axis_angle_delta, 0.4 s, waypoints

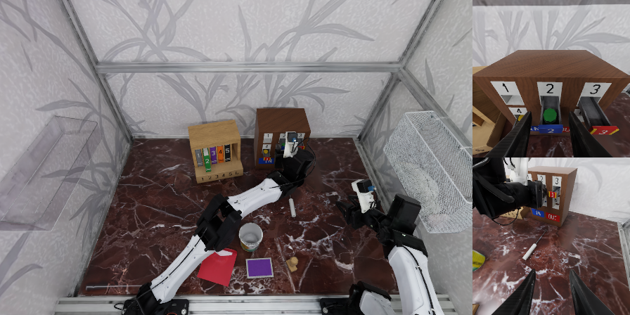R 288 -305 173, 80 39 -45, 43 -90 -1, 51. L 523 -134 184, 98 3 -18, 3 -100 0, 52. Camera -119 59 889, 64 0 -77, -1 -100 0

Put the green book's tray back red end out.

right position: 0.0 0.0 0.0; rotation: -0.26 0.77 -0.58 0.1; gripper: 5.2
left position: 0.0 0.0 0.0; rotation: 0.00 -0.13 -0.99 0.3; gripper: 1.2
